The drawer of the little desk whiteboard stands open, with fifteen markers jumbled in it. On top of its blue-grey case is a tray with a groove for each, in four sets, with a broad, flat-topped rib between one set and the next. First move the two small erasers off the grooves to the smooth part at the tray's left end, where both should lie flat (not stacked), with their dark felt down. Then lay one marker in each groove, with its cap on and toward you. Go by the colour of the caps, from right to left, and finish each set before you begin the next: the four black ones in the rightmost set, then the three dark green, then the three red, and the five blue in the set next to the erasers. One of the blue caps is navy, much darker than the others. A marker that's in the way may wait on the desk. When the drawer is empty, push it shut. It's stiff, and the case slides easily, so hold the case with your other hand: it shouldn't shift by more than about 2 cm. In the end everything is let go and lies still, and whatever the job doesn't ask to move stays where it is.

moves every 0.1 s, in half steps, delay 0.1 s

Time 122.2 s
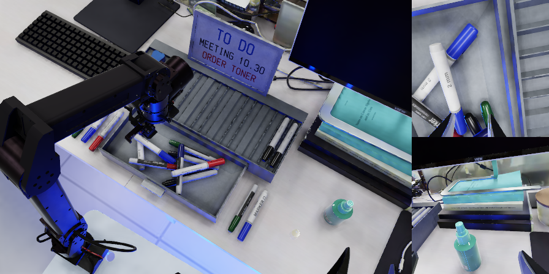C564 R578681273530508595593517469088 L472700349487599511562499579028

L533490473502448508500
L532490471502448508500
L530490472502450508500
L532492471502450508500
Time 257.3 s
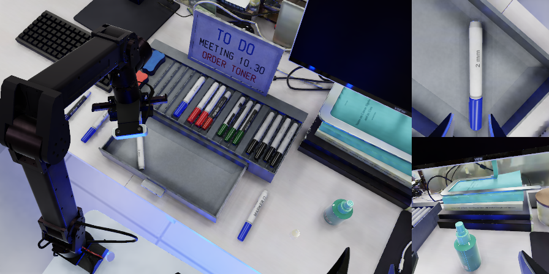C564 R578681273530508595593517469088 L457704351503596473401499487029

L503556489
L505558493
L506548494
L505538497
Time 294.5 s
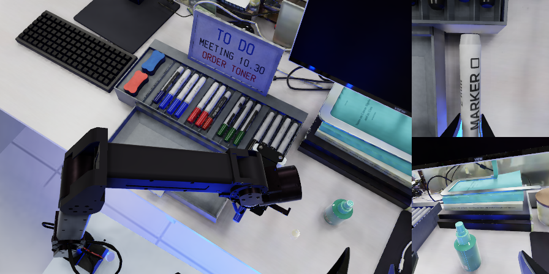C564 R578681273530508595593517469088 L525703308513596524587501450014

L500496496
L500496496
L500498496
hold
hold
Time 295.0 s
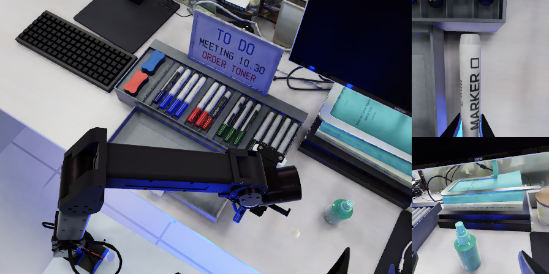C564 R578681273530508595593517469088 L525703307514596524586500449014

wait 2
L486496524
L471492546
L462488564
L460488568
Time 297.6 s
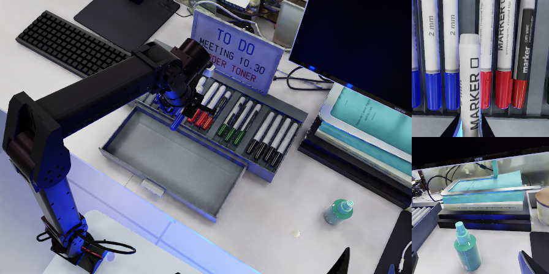C564 R578681273530508595593517469088 L489695361515596523586499448014

L457502567
L470504544
L473504542
L469504551
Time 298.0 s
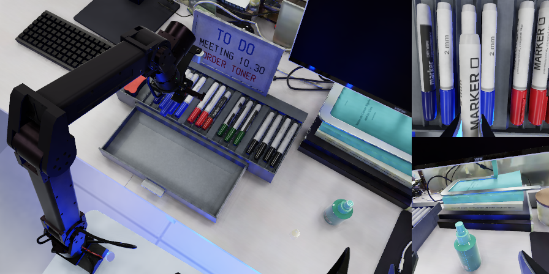C564 R578681273530508595593517469088 L482695371514596523586500448014

L457504567
L471504543
L477508540
L478512542
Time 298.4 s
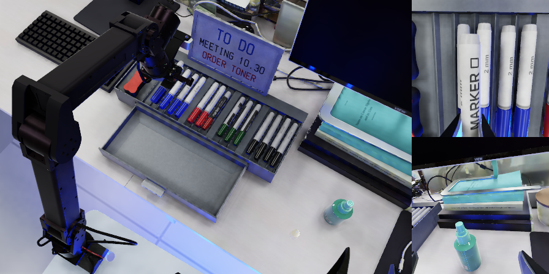C564 R578681273530508595593517469088 L476695381514596523586500448014

L468516550
L479512532
L493520516
L501528506
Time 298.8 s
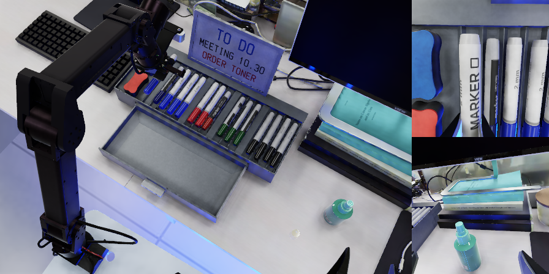C564 R578681273530508595593517469088 L471697387513596523586500449014

L500532509
L500528509
L500520509
L499520507
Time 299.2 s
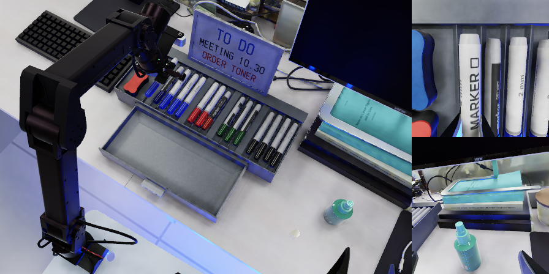C564 R578681273530508595593517469088 L471702388513597522585500448014

L501520506
L502522503
L502520503
L502514503500500500514
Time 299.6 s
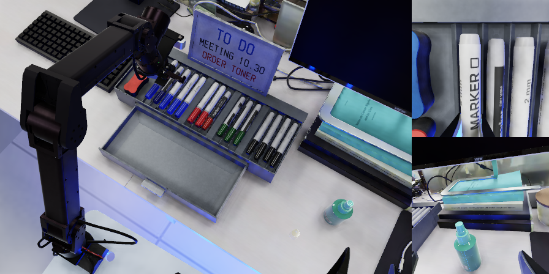C564 R578681273530508595593517469088 L471704388513597522585500448014

L503508505502500499506
L500506504
L500504504
L500502504
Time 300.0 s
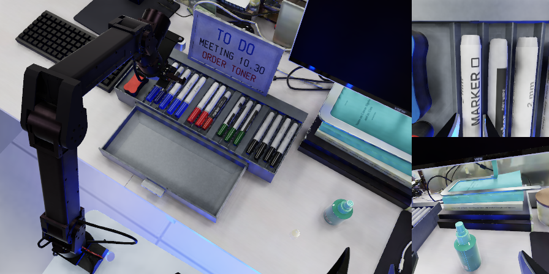C564 R578681273530508595593517469088 L471706388514596523585500448020

L500502504
L500502504
hold
hold
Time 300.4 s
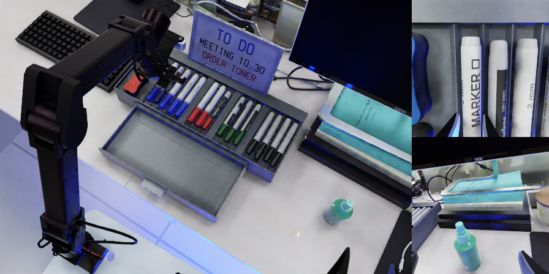C564 R578681273530508595593517469088 L471706388514596523585500448020

hold
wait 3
R471502502491498500492 L503472494
R444502506482496501492 L507446487
R434502505477500499481 L530452472498500501480
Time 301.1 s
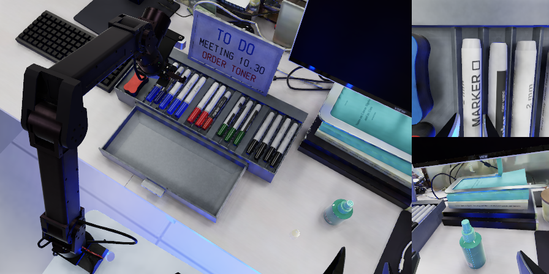C564 R571681274525512596595515473081 L472702388514596523585500448020

R441504501477506499485 L554470461498500501480
R441502501478506501492 L567488456497500499492
R463500500485506502500 L545490470
R462502501485506502485 L543490474
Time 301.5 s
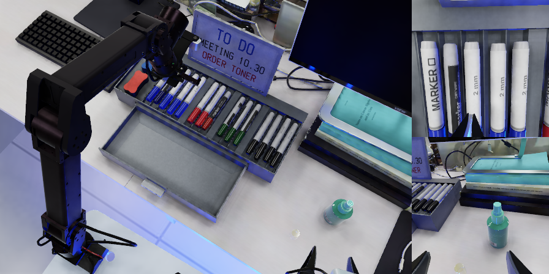C564 R559681275524526594596510473067 L483698382515596522584499446000

R448502501480504502485 L550492470
R433502503478502501491 L566492463
R457502501485504502500 L548496471
R460506502487504501487 L545498473
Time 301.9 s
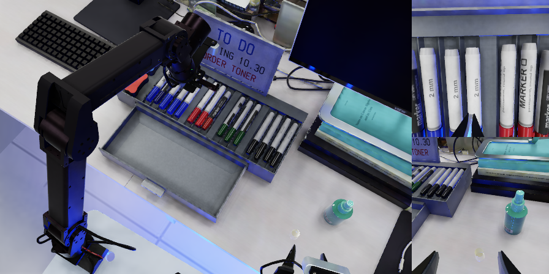C564 R547682275523538590596506473052 L494697376516596523584499446000

R447506504484504500487 L550498470
R433506507481502499492 L564498462
R458504503487504501500 L547498469
R460508506488504500489 L538502477
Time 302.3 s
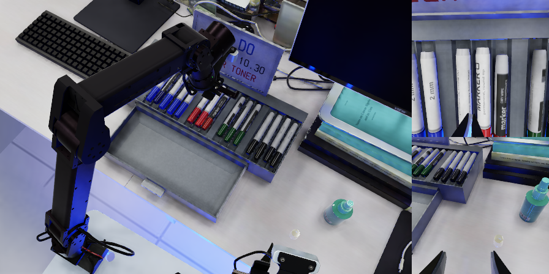C564 R536683277522548585596504473039 L505696371516596523584499446000

R447512511486504499489 L542506477
R433516514484502500494 L551508472
R458512507489502501500 L536506478
R459516509491500500491 L514518492
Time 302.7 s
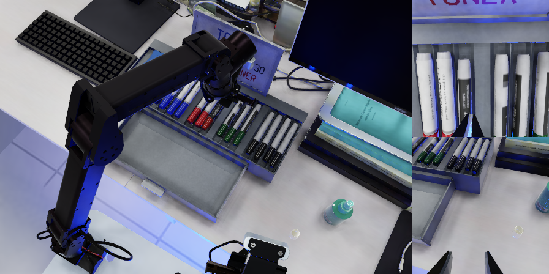C564 R526685279523554581596502472029 L513697367515596523584499446000

R449520515490500499491 L503530501
R434526521486500499494 L505538504
R459516513491502500500 L504528503
R462520514493502499493 L502520503
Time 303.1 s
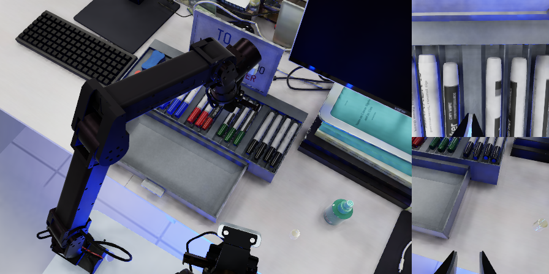C564 R514689283522560577596500472020 L515703367514596522585499447000

R454526521495500498494 L501516502
R441534526495500498500 L498520501
R462520519 L497516499
R463520520498500501500 L493516495497498504500
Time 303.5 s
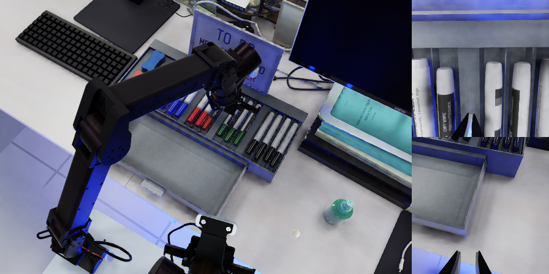C564 R506694287523562575596499472014 L515705367515596522585499447000

R455526527 L490520490496498505500
R445538533 L487526484492500507500
R466524521497500499500 L488522486494500506500
R467522523497502499494 L481532478490500510500
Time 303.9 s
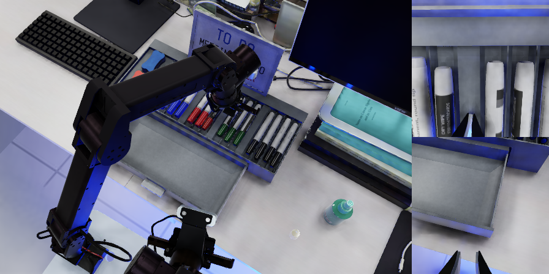C564 R496701292522564574596499472014 L515706367515596522585499447000

R459526529499502498494 L474544469484500513500
R453538531 L467552461480502518500
R470524521 L467550461480502518500
R474516519 L462560452477502520500
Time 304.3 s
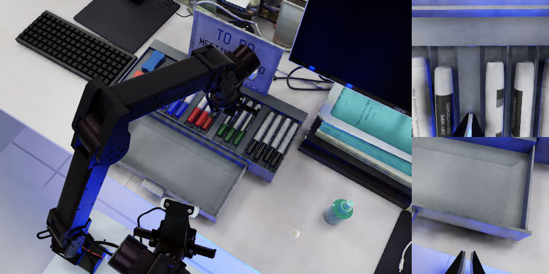C564 R488707297522565573596499472006 L515706367515596523585499447000

R474516519500500500500 L457566446474502523500
R474520519 L454570441471502525500
R481516515 L450574439469502526500
R485508510 L449576437467502527500
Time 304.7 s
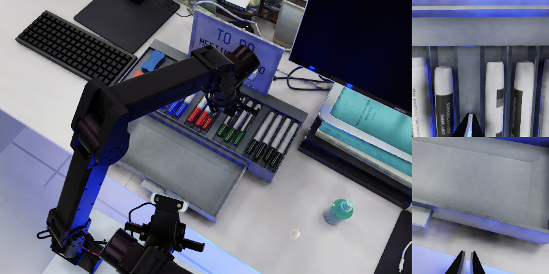C564 R483710301522565573596500472006 L515706367516596523585499447000

R490506508499500498495 L446580432465502528500
R492506507498500497495 L444582428465502531500
R492506507 L442584425463502532500
R494508506 L439586422461504533500
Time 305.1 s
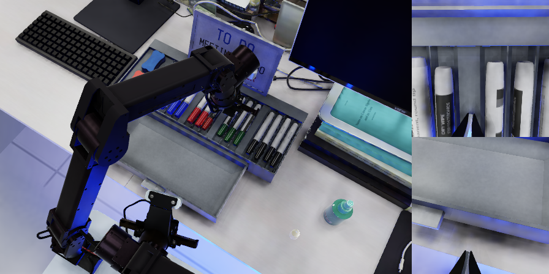C564 R480712303521565573596500472000 L515706367516596523585499447000

R496508505 L437590419459504534500
R496506505 L435594415458504535500
L435592415458502535500
R504500500 L435592415459502534500
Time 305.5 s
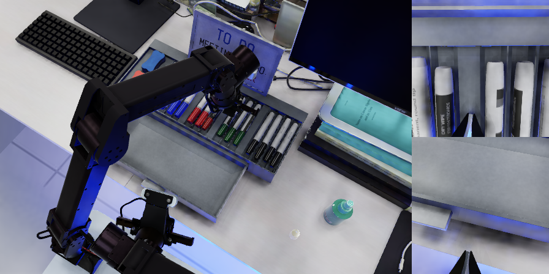C564 R478713304521565573596500472000 L515706367516596523585499447000

R506500499 L435592415458504535500
R506500499 L434592418458504535500
R506498499 L435592415458504535500
R506498499 L435592415458502535500
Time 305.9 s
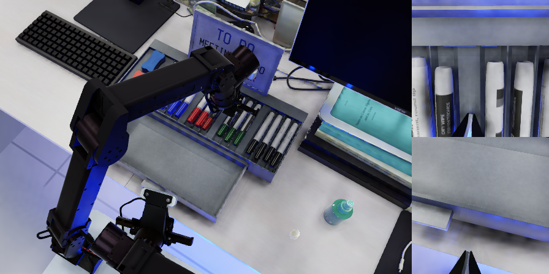C564 R478713304522565573596500472000 L515706367516596524585499448000

R506498499 L435592415458502535500
R504498500 L435592415458504535500
R503498501 L435592415458504535500
L435592415458504535500
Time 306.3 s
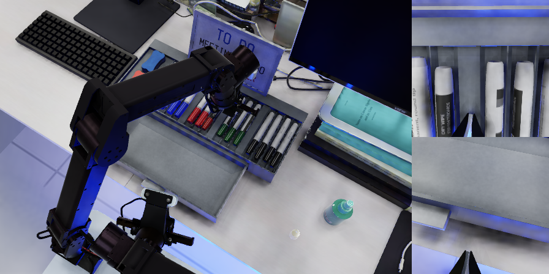C564 R478713304522565572596498472000 L515706367516596524585499448000

L435592415458504535500
L435592415458504535500
L435592415458502535500
R507504517 L435592415458502535500
R514508533 L435592415458504535500
R521506541503504501500 L435592415458504535500
R524506539504504500500 L435592415458504535500
R524502535505504497500 L435592415458504535500
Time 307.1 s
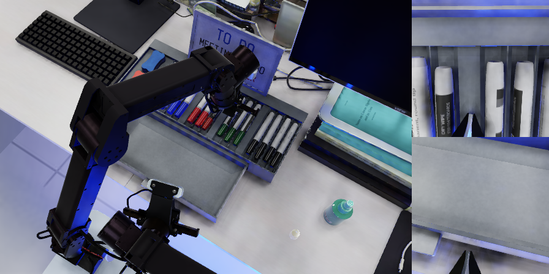C564 R483714310524564573595498470000 L515706367516596524585499448000

R525496532507506496500 L435592415458504535500
R535492547511508496500 L435592415458504535500
R549490564516510496500 L435592415458502535500
R562488582522512495500 L435592415458502535500
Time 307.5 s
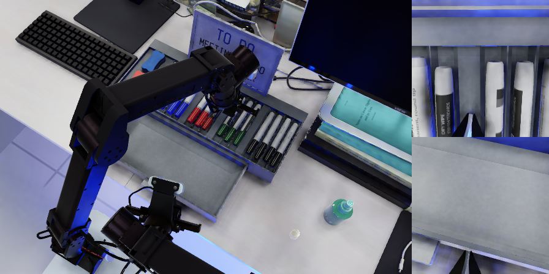C564 R482715312522564573597497474000 L515706367516596524585499448000

R576484595527516494500 L435592415458504535500
R580482600528518493500 L436592417458504535500
R581480597530518492500 L435592415458504535500
R581480592530518492500 L435592415458504535500
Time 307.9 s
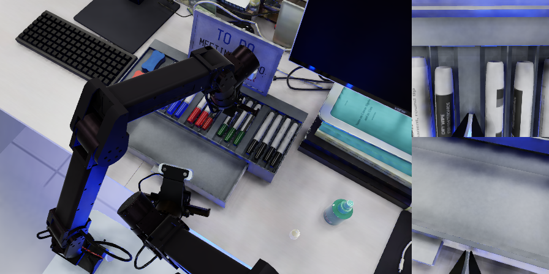C564 R488715323522558578597498474000 L515706367516596524585499448000

R581480592528516493500 L435592415458504535500
R581480592528518493500 L435592415458502535500
R582480590528518493500 L435592415458502535500
R580478583527518494500 L435592415458504535500
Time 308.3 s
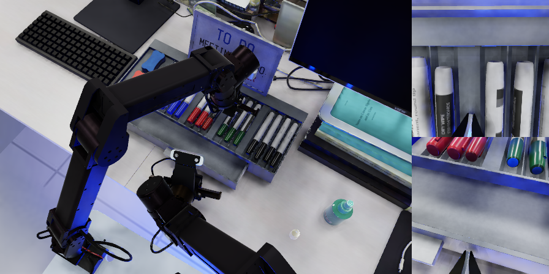C564 R495715335525549584596497473000 L515706367516596524585499448000

R579476577523518496500 L435592415458504535500
R567478559520516498500 L435592415458504535500
R568474549516520500500 L435592415458504535500
R573470544516524500500 L435592415458504535500
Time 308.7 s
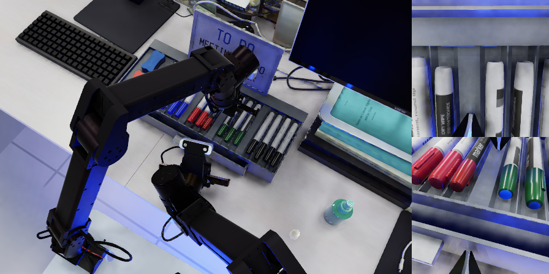C564 R499715341525544586596497474000 L515706367516596524585499448000

R570472539516524500500 L435592415458502535500
R574468539516526500500 L435592415458502535500
R579466539516528500500 L435592415458504535500
R581466540518528499500 L435592415458504535500
